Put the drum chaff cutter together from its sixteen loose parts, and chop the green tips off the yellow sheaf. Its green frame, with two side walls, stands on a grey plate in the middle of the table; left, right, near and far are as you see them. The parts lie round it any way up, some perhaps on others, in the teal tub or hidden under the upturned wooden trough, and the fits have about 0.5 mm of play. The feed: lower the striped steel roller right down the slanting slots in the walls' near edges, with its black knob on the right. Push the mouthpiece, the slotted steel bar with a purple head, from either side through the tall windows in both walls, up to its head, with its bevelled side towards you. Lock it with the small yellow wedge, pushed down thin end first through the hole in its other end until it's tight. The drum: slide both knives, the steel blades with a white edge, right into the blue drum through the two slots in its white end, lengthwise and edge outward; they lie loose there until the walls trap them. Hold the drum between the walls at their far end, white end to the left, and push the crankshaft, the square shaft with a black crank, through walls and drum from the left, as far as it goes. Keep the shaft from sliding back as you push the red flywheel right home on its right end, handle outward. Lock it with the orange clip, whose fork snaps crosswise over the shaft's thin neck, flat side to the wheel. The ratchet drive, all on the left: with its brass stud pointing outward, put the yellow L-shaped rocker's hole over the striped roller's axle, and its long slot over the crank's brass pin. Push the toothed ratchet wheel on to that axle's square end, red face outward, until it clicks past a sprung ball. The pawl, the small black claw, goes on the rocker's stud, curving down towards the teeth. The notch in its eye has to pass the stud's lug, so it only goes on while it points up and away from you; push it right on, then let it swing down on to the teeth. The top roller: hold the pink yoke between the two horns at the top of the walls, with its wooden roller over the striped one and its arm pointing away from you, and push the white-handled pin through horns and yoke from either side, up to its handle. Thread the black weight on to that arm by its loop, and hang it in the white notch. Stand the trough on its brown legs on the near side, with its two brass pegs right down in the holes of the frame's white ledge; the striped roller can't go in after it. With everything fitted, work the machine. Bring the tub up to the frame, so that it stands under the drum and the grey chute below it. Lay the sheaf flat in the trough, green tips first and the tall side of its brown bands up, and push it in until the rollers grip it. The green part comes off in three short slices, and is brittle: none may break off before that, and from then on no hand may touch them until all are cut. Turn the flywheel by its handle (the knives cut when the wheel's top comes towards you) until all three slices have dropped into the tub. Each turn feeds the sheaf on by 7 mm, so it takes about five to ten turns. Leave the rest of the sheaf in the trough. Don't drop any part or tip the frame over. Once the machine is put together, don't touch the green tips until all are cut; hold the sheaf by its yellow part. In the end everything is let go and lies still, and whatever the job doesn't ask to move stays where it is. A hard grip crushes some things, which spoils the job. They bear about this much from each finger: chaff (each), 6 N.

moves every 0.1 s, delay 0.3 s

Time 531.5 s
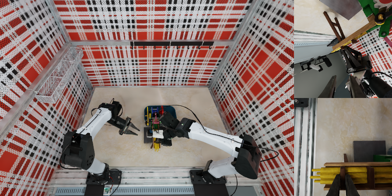C551 R514692320448586498498500600008 L487678329582551474550459576021

R502499505
R502499502
R502499501
R502499501
R502499501
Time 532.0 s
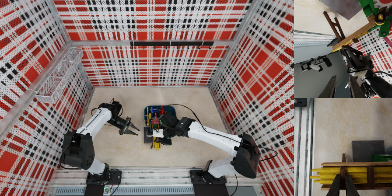C551 R514692321449586498498500600008 L487678329582551474550459576021

R502499501
hold
hold
hold
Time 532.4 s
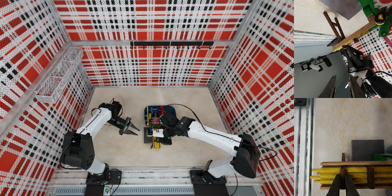C551 R514692322449586499498500600008 L487678329582551474550459576021

hold
R499499501
R499499502
R499499505
R499499507
R499499509
R499499509
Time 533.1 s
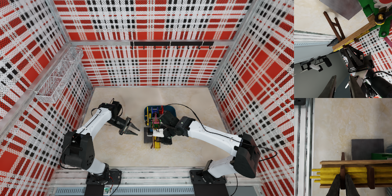C551 R515692322450587499498500600008 L487678329582551474550459576021

R499499509
R498499510
R498499513
R497499515
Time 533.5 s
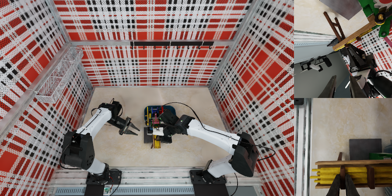C551 R515691324450587498498501600008 L487678329582551474550459576021

R497499516
R497500517504501501500
R497500517505501501500
R497500515505501501500
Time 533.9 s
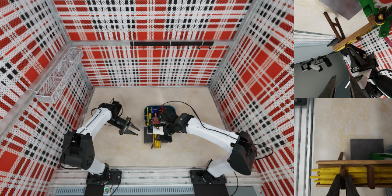C551 R515691324450587494496505600008 L487678329582551474550459576021

R497500513504502501500
R497500511504502501500
R497500510504502501500
R497500509503501501500
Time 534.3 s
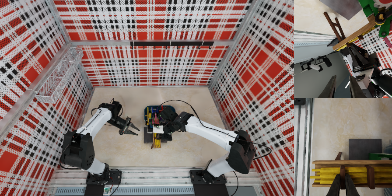C551 R515691326450587495496504600008 L487678329582551474550459576021

R498499505
R498499502
R498499499
R498499499
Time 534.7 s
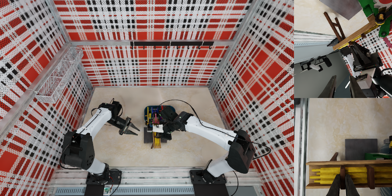C551 R515692328450587498498501600008 L487678329582551474550459576021

R499499499
R499499499
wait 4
R499499500500500501514
R499499500500500501512
R499499499500500501508
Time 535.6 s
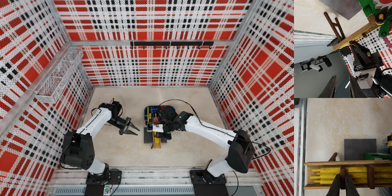C551 R515692329450587498498501600008 L487678329582551474550459576021

R501500497
R501500496
R502500496
R502500496
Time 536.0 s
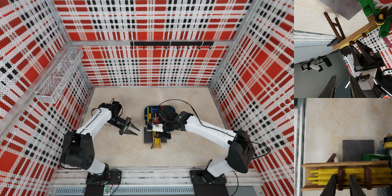C551 R514691329449586500498499600020 L487678329582551474550459576021

R501501496
R505494496 L504512503501496506490
R509488497 L508524506502493511490
R518476500498500501500 L516546512504486522483
R523463505499499503500 L521560520507480531488
R533459521500499510509 L524570529510476535500
R541463534500497515509 L524573539512472536500
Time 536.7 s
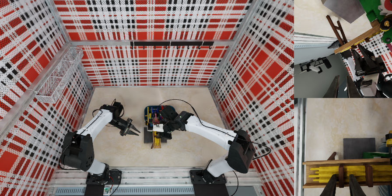C551 R517691329451587499499501600020 L490684327578558475552465578003

R548477543499496519514 L515562540512475526500
R546486544500493522509 L507551536510479516500
R541497543500491524508 L500534528509485507500
R538503543500490525500 L500523522508490503500
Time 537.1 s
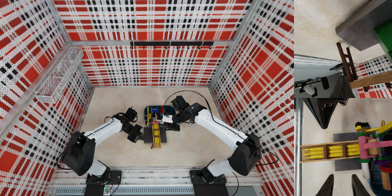C551 R531679343442581505507499600032 L498706328555583487552479583000

R522510536501490524500 L501512517507494501500
R508515529502491522500 L501506513506496500500
R489513512503491516500 L501503510504498500500
R477507503503493511500 L500502508503498500500
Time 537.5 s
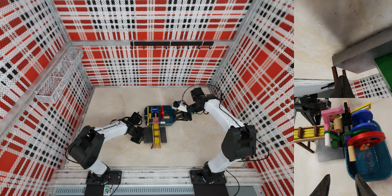C551 R549683362426567504507501600040 L497716333550586497543478588000

R480500499503495508500 L500502506503498501500
R484500495500496506500 L500502505503499501500
R491500495498498504500 L500502505
R494500495497499504500 L499502503
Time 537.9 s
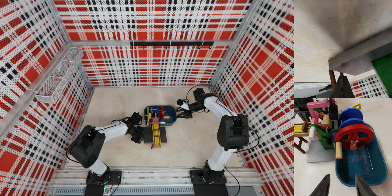C551 R546686365420560502501497600040 L498716335550586499542477587000

R494501494497499503500 L499502501
R494501493496499503500
R495501494496499502500
R496500495497499502500
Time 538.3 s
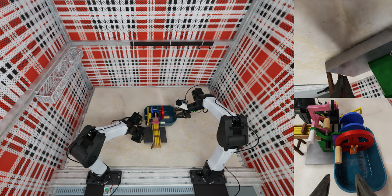C551 R545686365419559502500496600040 L498716336550587501542475587000

R498501497
R499502498
R500502498
R500503499
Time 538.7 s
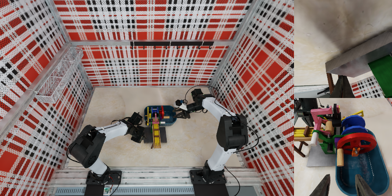C551 R544685364418557501499497600040 L498716336550587501542475587000

R500503499
R501502500
hold
hold
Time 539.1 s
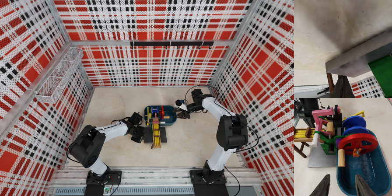C551 R544686364418557500499499600040 L498716336550587501542475587000

hold
hold
R497504500 L501504499
R493508500 L501508499
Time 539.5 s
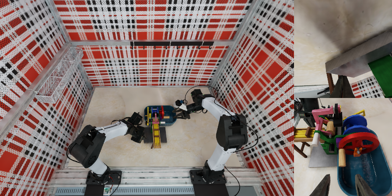C551 R544686364418557500499500600040 L498716336550587501542475587000

R485515500 L501511499
R479518501 L501511501
R478517504 L498512498499499501500
R480515507503502499500 L493515494497499504500
R487509510504503499500 L492516492496499505500
R493506511504503499500 L488519489495499507500
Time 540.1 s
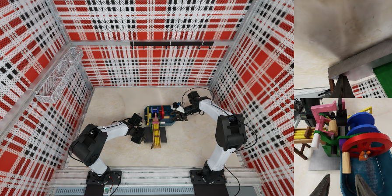C551 R537692361417556496497503600040 L498719335550586500542476588000

R497505510504503498500 L485523487493499508500
R498505509503502498500 L483526485493499509500
R498505506502502498500 L482527485492499510500
R499505506502501498500 L480529483492499512500
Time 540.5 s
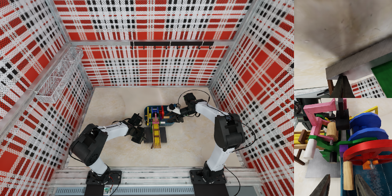C551 R534693362417555498498502600040 L498719335551586500541475588000

R500504505503501497500 L479531482491499513500
R501503505503501497500 L477533480491498514500
R501502505503501497500 L475535479490498515500
R501502505503501498500 L475535479490498515500
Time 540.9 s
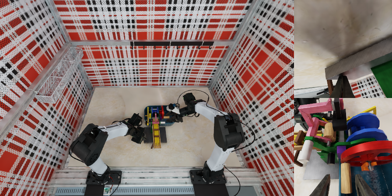C551 R533694362417555498499502600040 L498719336552586500541475588000

R501502504502501498500 L475535479490499515500
R501501503 L475533479491499514500
L476533479491499514500
L476533479491499514500
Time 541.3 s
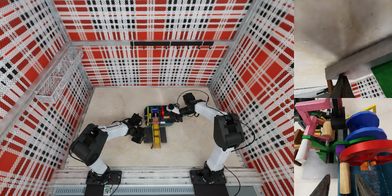C551 R534694363418557499499500600040 L498719336552586500541475588000

L475533479491499514500
L476533479491499514500
L476533479491499514500
L475533479491499515500
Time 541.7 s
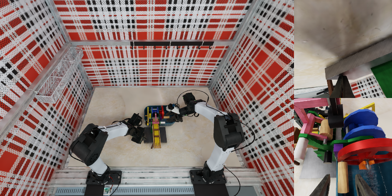C551 R534695364418558500500500600040 L498719336552585500541475588000

R500499500500500500467 L476533479491499514500
R500499500500500500467 L476533479491499514500
R500499500500500500483 L476533479491499515500
R500499500500500500492 L476533480491499514500
R500499500500500500492 L475533480491499514500
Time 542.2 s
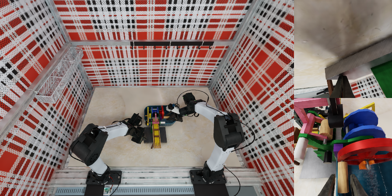C551 R534695364418558500500500600016 L498719336552585500541475588000

R500499500500500500492 L476533479491499514500
L476533479491499515500
L476533479491499515500
L476533480491499515500
L476533479491499515500
L476533480491499515500
L476533479491499515500
L476533479491499515500
L476533480491499515500
R500508502 L476533479491499515500
R500517504 L476533479491499515500
R501524510 L476533480491499515500
R501529517501501501490 L476533480491499515500
R501526524 L476533479491499515500
R501519528503500501490 L476533479491499515500
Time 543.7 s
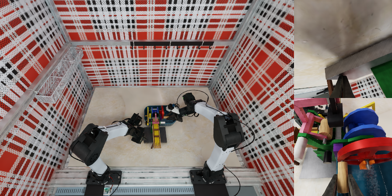C551 R534698364418558499500501600015 L498719336552585500541475588000

R500509531 L476533479491499515500
R500504531 L476533480491499515500
R500496529 L476533480491499515500
R500490527 L476533479491499515500
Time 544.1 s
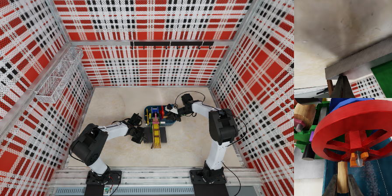C551 R534704373419558500501501600015 L498719336552585500541475588000

R501485522 L476533480491499515500
R501481519 L476533479491499515500
R501479512 L476533479491499515500
R501477508 L476533479491499515500
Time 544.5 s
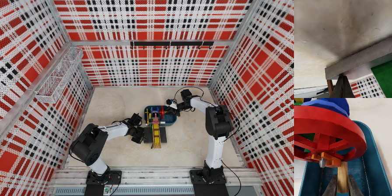C551 R534700382419558501501499600015 L498719336552585500541475588000

R500476501 L476533479491499515500
R499474496 L476533479491499515500
R499475489 L476533480491499515500
R499471484 L476533479491499515500
